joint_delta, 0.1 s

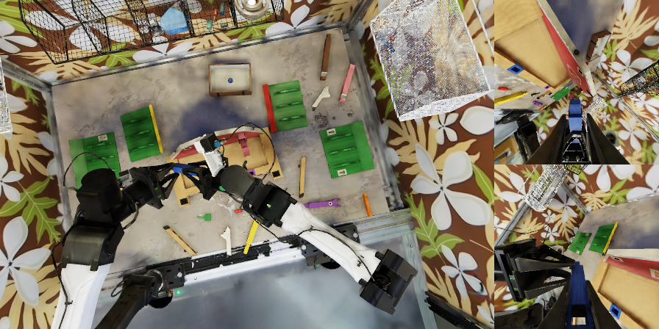R joints 43 89 61 8 -16 41, 316 67 246, 46 82 -35, 47 -56 -69, 19. L joints -18 77 66 -35 29 -105, 323 111 239, 43 -65 -63, 81 -4 59, 29. Camera 248 -70 867, 8 -2 -100, -21 -98 0

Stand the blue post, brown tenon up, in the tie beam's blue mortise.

R500500500500500500481 L524475520445525519501
